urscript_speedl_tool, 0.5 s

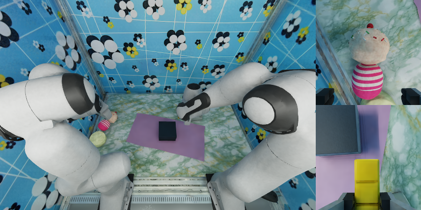R 185 760 518, -2 100 -1, 8 1 100, 27. L -398 742 513, 0 100 0, 88 0 -47, 78. Camera 881, -1 77 63, 100 1 0

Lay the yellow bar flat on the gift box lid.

speedl(in_tool([0.120, -0.072, -0.003, 0.01, 0.00, -0.07]), a=5) # right
rq_move(180) # right
speedl(in_tool([0.000, 0.000, 0.000, 0.00, 0.00, 0.00]), a=5) # left
rq_move(1) # left
